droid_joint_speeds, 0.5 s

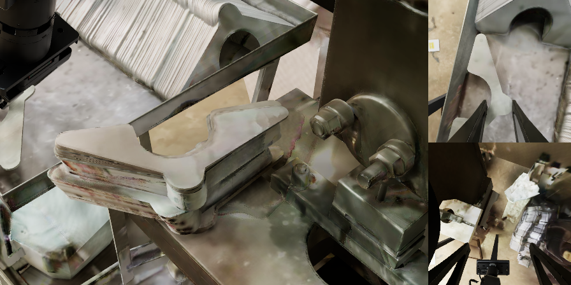R joints -12 78 99 -84 -6 -11, 279 -352 303, 48 1 -88, 1 -100 -1, 93. L joints 2 101 60 -43 -23 -80, 320 387 33, 10 40 -91, 99 -12 5, 40. Camera -26 -47 460, 62 34 -70, 49 -87 0

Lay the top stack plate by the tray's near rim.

[0.00, 0.00, 0.00, 0.00, 0.00, 0.00, 0.00, 0.00, 0.05, -0.06, 0.11, 0.00, 0.00, 0.68]
